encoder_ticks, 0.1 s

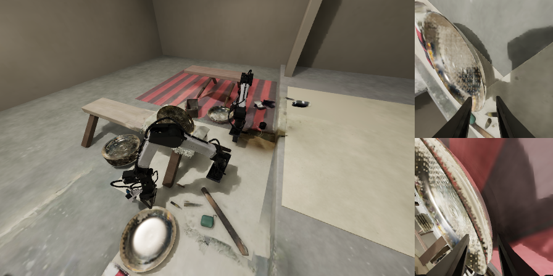R joints -80 145 87 -48 -32 -26, 147 -538 35, 48 32 -82, -71 -41 -58, 47. L joints 38 140 83 -33 -35 4, 265 528 58, -34 46 -82, 46 -68 -57, 39. Camera -138 670 833, 31 -66 -69, -91 -42 0
1134,3700,3040,1501,1688,1753,47,2478,3639,2998,1675,1652,2089,39

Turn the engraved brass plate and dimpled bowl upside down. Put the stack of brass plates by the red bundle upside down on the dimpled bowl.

1140,3705,3017,1550,1680,1780,4,2508,3678,2991,1747,1655,2130,39
